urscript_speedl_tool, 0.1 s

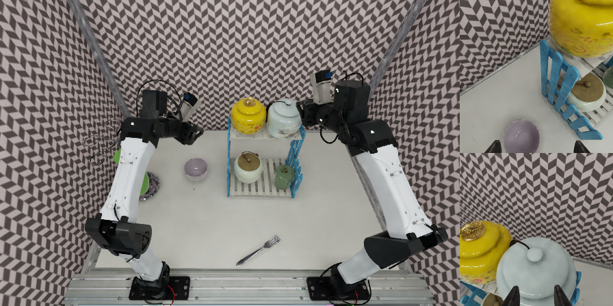R 227 432 558, -29 35 89, 95 0 31, 29. L -120 527 550, 49 60 63, 77 4 -63, 59. Camera 882, 0 77 64, 100 0 0

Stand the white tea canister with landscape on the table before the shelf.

speedl(in_tool([0.021, -0.005, 0.053, -0.02, 0.11, 0.03]), a=5) # right
rq_move(119) # right
speedl(in_tool([0.000, 0.000, 0.000, 0.00, 0.00, 0.00]), a=5) # left
rq_move(92) # left
